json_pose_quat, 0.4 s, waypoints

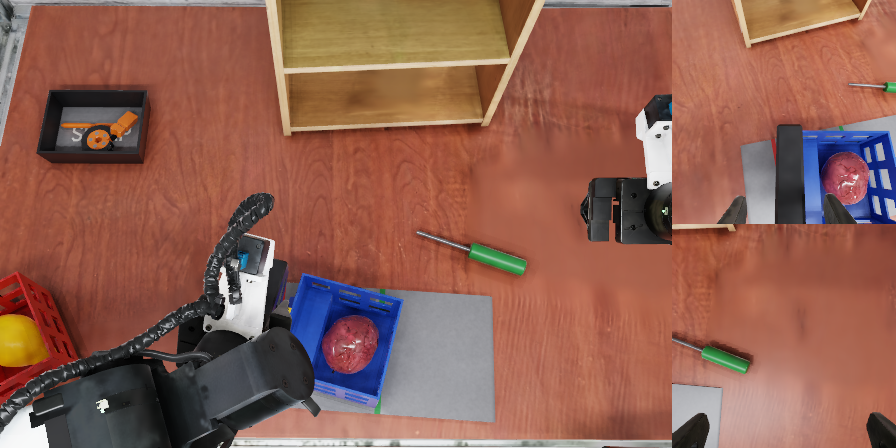R 300 -311 211, 42 0 -91, 1 -100 0, 93. L 185 98 229, 69 -20 -69, -26 -97 1, 45. Camera 22 22 855, 37 0 -93, 0 -100 0
{"right": {"position": [0.300, -0.311, 0.211], "rotation": [0.001, 0.976, 0.003, 0.217], "gripper": 0.093}, "left": {"position": [0.185, 0.098, 0.229], "rotation": [0.057, 0.912, -0.119, 0.388], "gripper": 0.045}}

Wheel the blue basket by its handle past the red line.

{"right": {"rotation": [0.001, 0.976, 0.004, 0.217], "gripper": 0.094}, "left": {"position": [0.194, 0.090, 0.216], "rotation": [0.057, 0.915, -0.132, 0.376], "gripper": 0.044}}
